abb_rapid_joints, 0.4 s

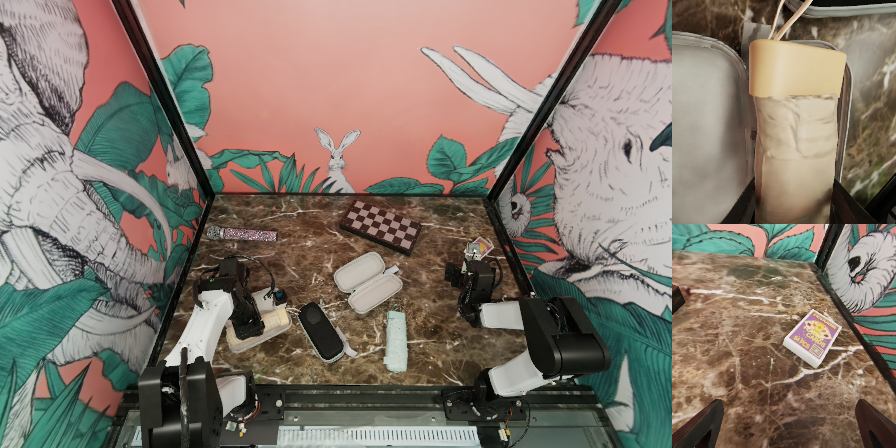R joints 3 88 22 40 22 -3, 373 -352 73, 83 -35 -43, -28 -93 22, 93. L joints 6 67 42 -61 9 68, 180 295 66, 7 -17 -98, -89 -46 2, 46. Camera -129 87 894, 63 -2 -78, 0 -100 2
T_ROB_R: MoveAbsJ [2.5,88.4,21.9,40.3,22.1,-2.9], vmax, fine, tool0;
T_ROB_R: g_MoveTo 93.2;
T_ROB_L: MoveAbsJ [5.8,67.4,41.6,-60.6,9.1,68.1], vmax, fine, tool0;
T_ROB_L: g_MoveTo 45.9;

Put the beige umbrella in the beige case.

T_ROB_L: MoveAbsJ [5.9,67.8,38.1,-55.0,10.8,68.3], vmax, fine, tool0;
T_ROB_L: g_MoveTo 1.2;
